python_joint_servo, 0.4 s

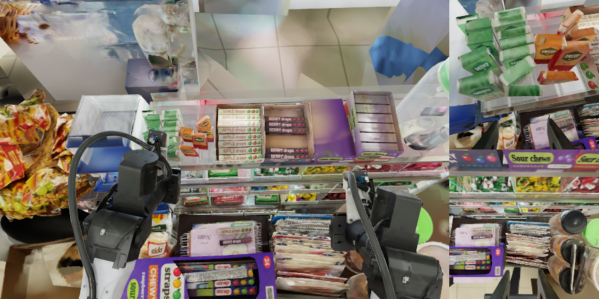R joints -14 77 99 -83 -6 -12, 277 -257 459, 50 0 -87, 0 -100 0, 27. L joints -14 88 99 -57 -2 -2, 399 117 465, 69 -13 -71, -19 -98 0, 49. Camera 140 -11 1132, 41 -1 -91, -3 -100 -1
right.servo_j([-0.245, 1.346, 1.725, -1.454, -0.111, -0.212])
right.gripper.move(0.027)
left.servo_j([-0.253, 1.536, 1.731, -0.992, -0.035, -0.041])
left.gripper.move(0.049)

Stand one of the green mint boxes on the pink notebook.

right.servo_j([-0.245, 1.343, 1.725, -1.454, -0.111, -0.212])
left.servo_j([-0.254, 1.575, 1.767, -0.988, -0.034, -0.042])
left.gripper.move(0.048)
